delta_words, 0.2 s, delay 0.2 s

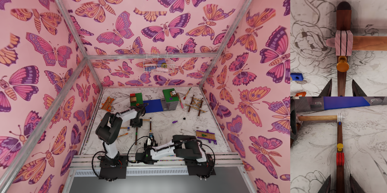R 33 863 272, 3 50 86, 100 0 -3, 29. L -82 865 372, -1 100 -4, 100 1 -2, 30. Camera 886, -1 77 64, 100 1 0

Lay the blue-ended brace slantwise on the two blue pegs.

R tipaway 0 open 2 L left 9 up 60 away 7 tipaway 2 ccw 5 tipright 2 open 2
